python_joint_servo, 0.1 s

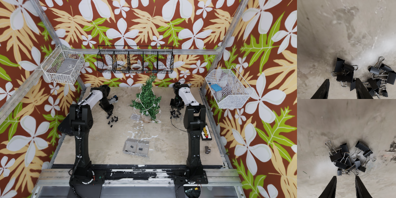R joints 4 134 120 -77 0 22, 449 -268 64, -3 1 -100, -30 -95 0, 30. L joints -4 132 111 -66 1 34, 457 266 37, 4 -1 -100, -64 -77 -1, 38. Camera -116 -51 891, 64 0 -77, 0 -100 0
right.servo_j([0.074, 2.331, 2.088, -1.340, -0.003, 0.379])
right.gripper.move(0.030)
left.servo_j([-0.068, 2.310, 1.939, -1.151, 0.010, 0.593])
left.gripper.move(0.038)

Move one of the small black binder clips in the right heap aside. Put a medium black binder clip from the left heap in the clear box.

right.servo_j([0.050, 2.231, 1.973, -1.281, -0.002, 0.617])
right.gripper.move(0.031)
left.servo_j([-0.062, 2.306, 1.925, -1.149, 0.009, 0.599])
left.gripper.move(0.039)
